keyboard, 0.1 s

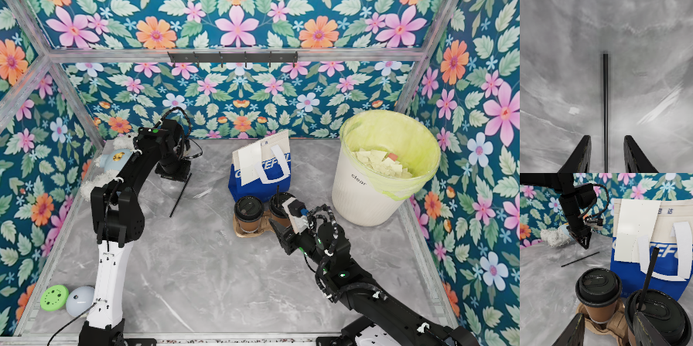R 53 698 402, -65 17 74, 76 0 66, 44. L -274 827 629, 5 98 18, 97 -1 -24, 31. Camera 895, 0 78 62, 100 0 0

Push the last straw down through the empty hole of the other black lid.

L> x1
